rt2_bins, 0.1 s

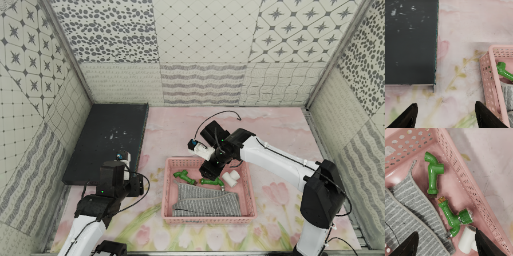R 301 -7 132, 17 27 -95, 85 -52 1, 69. L 249 274 147, 68 -7 -73, -1 -100 8, 70. Camera -117 65 886, 63 -1 -78, -1 -100 1

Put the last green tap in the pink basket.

0 128 127 129 128 128 128 58 128 128 128 128 128 128 55
